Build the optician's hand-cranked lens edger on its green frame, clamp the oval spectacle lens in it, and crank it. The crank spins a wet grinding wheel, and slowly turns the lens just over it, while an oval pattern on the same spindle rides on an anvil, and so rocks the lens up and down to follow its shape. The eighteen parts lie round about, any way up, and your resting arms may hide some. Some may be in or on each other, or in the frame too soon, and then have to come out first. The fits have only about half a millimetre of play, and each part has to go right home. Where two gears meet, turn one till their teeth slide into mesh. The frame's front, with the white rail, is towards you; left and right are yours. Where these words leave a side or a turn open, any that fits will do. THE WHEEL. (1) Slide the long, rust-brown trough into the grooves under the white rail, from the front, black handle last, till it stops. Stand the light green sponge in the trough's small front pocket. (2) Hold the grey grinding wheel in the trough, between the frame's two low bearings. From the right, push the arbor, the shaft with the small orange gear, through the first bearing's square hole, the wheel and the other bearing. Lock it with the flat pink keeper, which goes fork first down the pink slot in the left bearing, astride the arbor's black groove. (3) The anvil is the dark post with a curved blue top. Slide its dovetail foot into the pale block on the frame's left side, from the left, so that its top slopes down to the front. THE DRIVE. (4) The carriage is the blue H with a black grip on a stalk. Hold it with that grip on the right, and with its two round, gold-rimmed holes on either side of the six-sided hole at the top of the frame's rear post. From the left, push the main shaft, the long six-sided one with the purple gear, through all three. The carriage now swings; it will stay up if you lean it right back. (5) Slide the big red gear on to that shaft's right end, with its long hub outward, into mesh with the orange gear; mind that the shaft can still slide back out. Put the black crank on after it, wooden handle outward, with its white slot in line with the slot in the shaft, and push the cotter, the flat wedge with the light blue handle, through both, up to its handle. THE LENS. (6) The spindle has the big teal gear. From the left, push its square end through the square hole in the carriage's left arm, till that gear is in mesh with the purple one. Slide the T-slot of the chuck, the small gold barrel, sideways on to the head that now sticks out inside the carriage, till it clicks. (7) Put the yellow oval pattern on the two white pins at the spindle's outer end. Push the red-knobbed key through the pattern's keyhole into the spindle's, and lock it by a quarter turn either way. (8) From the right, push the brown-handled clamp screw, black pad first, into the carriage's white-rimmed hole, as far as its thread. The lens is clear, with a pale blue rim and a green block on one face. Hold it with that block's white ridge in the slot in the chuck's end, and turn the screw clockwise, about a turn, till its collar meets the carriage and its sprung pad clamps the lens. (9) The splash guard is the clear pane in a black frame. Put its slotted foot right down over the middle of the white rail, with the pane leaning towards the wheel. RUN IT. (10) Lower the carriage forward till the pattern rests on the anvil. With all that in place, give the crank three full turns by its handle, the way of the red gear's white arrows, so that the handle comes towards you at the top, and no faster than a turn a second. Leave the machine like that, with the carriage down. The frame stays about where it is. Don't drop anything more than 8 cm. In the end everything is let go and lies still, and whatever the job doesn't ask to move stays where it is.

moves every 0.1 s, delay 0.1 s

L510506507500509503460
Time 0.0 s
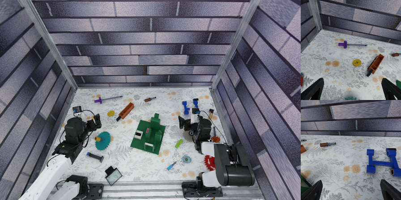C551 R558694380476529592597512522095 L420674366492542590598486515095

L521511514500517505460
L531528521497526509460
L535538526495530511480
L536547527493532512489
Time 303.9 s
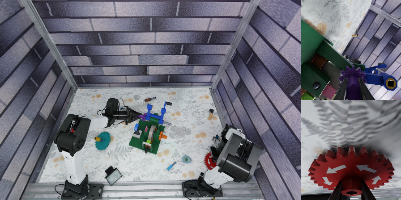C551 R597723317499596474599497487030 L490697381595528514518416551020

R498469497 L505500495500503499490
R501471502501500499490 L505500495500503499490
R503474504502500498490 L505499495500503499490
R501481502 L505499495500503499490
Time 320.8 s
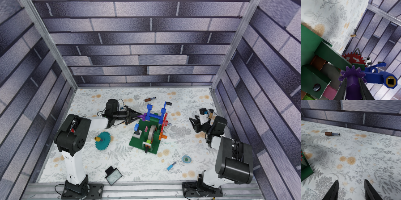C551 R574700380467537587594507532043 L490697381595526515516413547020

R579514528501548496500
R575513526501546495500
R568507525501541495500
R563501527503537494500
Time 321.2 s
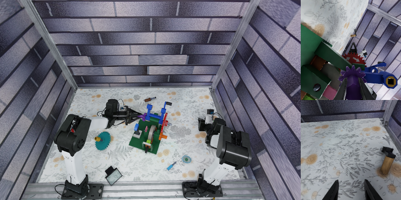C551 R594713386507547588599506489043 L490697381595526515516413547020

R553495525504530494500
R543495522504525494500
R530493519505518495500
R522491518505512496500
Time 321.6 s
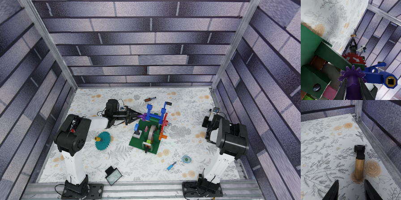C551 R607717391529549582594502465043 L490697381595526515516413547020

R514488515505508496500
R510485513506505496500
R507485510505503496500
R505487509505502497500
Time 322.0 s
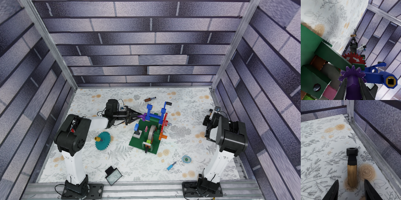C551 R609717393534548581592502461043 L490697381595526515516413547020

R504487510505502497500
R504487510505502497500
R504488509505501497500
R503491506504501498500
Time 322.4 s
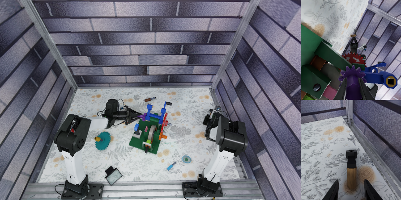C551 R610715394535546582591501460043 L490697381595526515516413547020

R502495503
R501498501
hold
hold
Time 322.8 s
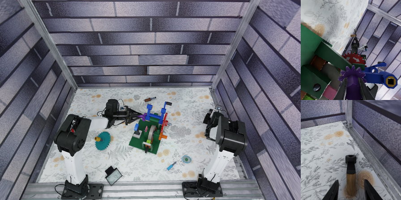C551 R610714395537543582591501459043 L490697381595526515516413547020

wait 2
R502504506
R505506511
R506509515
R506509514
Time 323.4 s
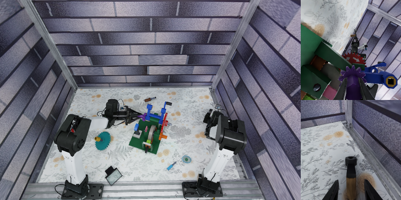C551 R611715398537544582591501459043 L490697381595526515516413547020

R506508513
R506507512
R506505511
R506505510
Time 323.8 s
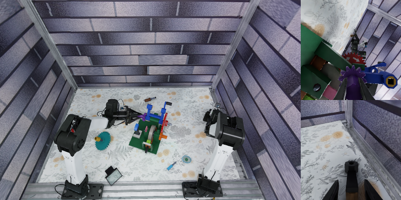C551 R613718403537544582591501459043 L490697381595526515516413547020

R504504505
R503503502
R502501499
R502501499
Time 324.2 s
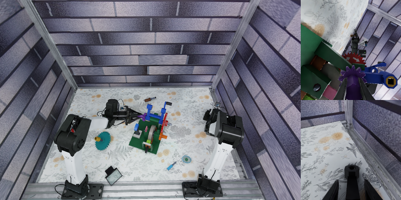C551 R614719404537543582591501459043 L490697381595526515516413547020

R502501499
R502501499
R501501499499499500460
R500501500499499500460
R500501500500499500479
R501501499500499500484
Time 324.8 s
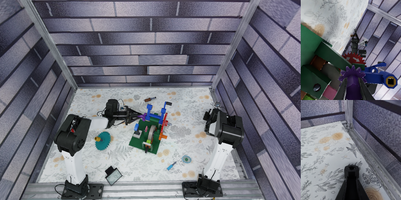C551 R614719405536543582591501459017 L490697381595526515516413547020

R501502499499499500484
R501501499499500500484
hold
hold
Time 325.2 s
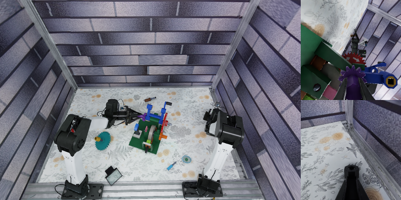C551 R614719404536543583591501460017 L490697381595526515516413547020

R499496498498500500490
R499491496496500501490
R499483496497500501490
R499476496
R500470499501500499490
R501467502503500498490
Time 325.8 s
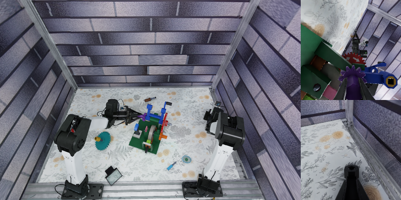C551 R613716403535547581591501460017 L490697381595526515516413547020

R501473503504500498490
R501479502503500499490
R501484501
R501485501
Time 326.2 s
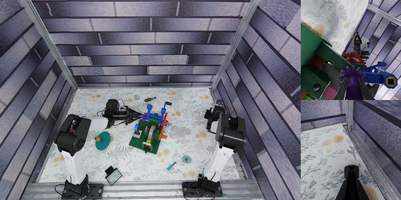C551 R613714404535547581592501460017 L490697381595526515516413547020

R501483502503500499490
R501482502504500499490
R501483503504500499490
R501488502503500499490
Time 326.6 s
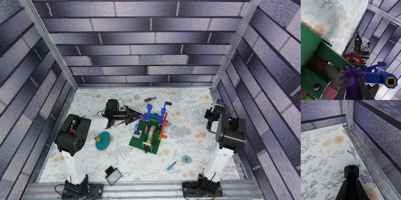C551 R614710404535545582592501460017 L490697381595526515516413547020

R501495501
hold
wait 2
R482507490491489498490
R464513480482478496490
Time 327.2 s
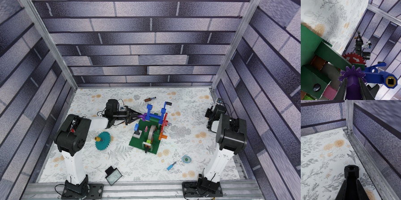C551 R613709404535545583592500461017 L490697381595526515516413547020

R444511464474467494490
R431511451469460493490
R426511444467457493490
R423512441466455494490
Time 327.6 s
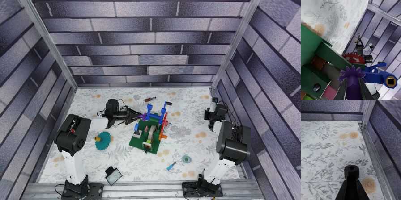C551 R600703395514557581599486492017 L490697381595526515516413547020

R425514439464456494490
R428511438464457493490
R431502441466457493490
R432496440467457493490
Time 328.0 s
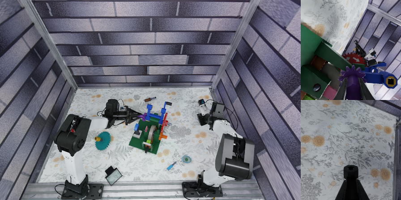C551 R579700382491576564591480537017 L490697381595526515516413547020

R435495440468458493490
R437494439468459492490
R443495442470462493490
R449495446471466492490
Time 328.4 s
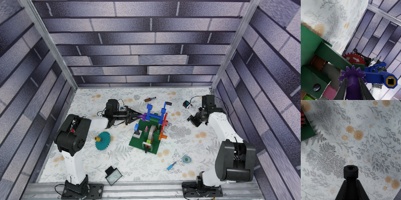C551 R559692371477589540566484574017 L490697381595526515516413547020

R459500454474472492490
R464504460475476492490
R471507469480483493490
R475507479484488495490
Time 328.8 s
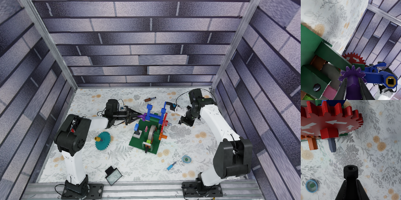C551 R546687364475594521543491590017 L490697381595526515516413547020

R480509486488493496490
R484511490490496497490
R490512490490498497490
R496512489491499497490
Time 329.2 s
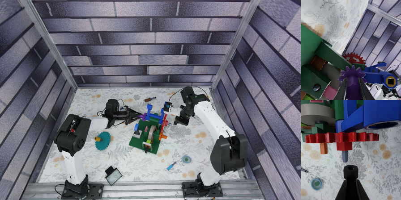C551 R540686363474595517536493593017 L490697381595526515516413547020

R499512490491500497490
R500512489491500498490
R499512489491500498490
R499512489491500498490
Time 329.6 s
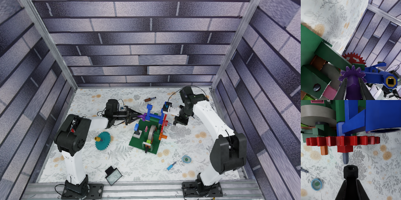C551 R540687363475595516536494593017 L490697381595526515516413547020

R499510490492500498490
R499506493495500499490
R500501496
hold
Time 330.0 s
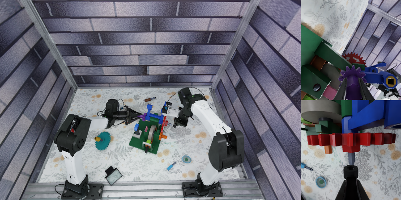C551 R540689361476597510536499593017 L490697381595526515516413547020

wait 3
R498500502502500501490
R496499504503499502490
R496500503502499502490
R496500503502499502490
R496500502
R496500502
R496500502
R497500502
R497500501
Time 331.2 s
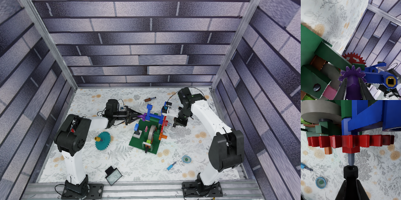C551 R539689361476596511536498593017 L490697381595526515516413547020

R498500500
R498501499
R499501498
R500501497
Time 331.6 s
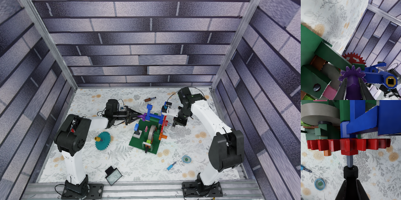C551 R538689362475596512536498593017 L490697381595526515516413547020

R500501497
hold
hold
hold
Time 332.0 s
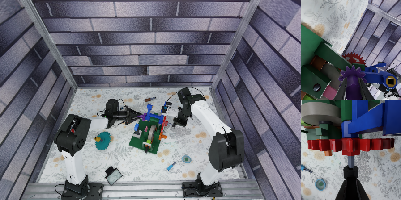C551 R538690361475596511535498593017 L490697381595526515516413547020

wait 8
R501499501500500499490
R501499502
R501499501
R501498502
R501498502
R501499502
R501499502
R501498502
R501498502
